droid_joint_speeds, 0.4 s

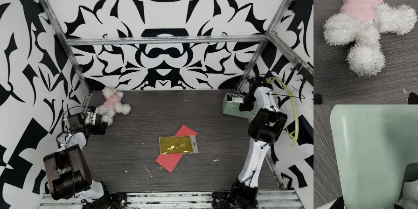R joints -21 138 128 -63 -1 -94, 506 -489 95, 28 -8 -96, 92 -27 30, 50. L joints 22 86 45 -4 26 23, 380 393 114, 75 -14 -65, -17 -98 1, 91. Camera -115 60 883, 63 -1 -77, -2 -100 -1

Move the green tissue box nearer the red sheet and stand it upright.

[-0.01, 0.01, -0.02, -0.02, 0.00, 0.00, 0.88, 0.00, 0.00, 0.00, 0.00, 0.00, 0.00, 0.01]
